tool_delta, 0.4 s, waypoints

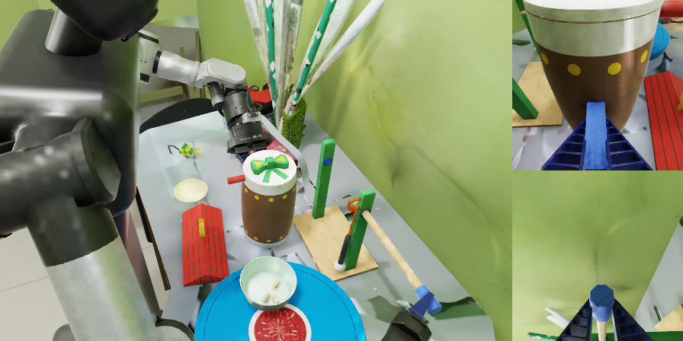R 298 638 376, 71 0 70, -1 100 0, 22. L 5 713 785, 27 39 -88, -95 -1 -30, 18. Camera 851, 0 67 75, 100 0 0

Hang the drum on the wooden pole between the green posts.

R500500500500500500478 L640493549477477536482
